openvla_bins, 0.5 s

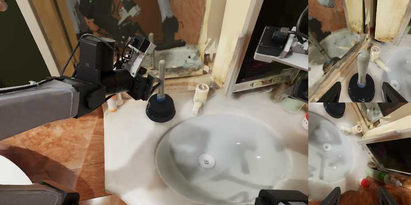R 247 -42 336, -3 3 100, 38 -92 4, 58. L -9 -73 545, 67 -20 71, 68 54 -49, 65. Camera 543, 0 -67 -74

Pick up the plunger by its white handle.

128 128 128 130 128 128 159 140 125 140 129 127 127 152
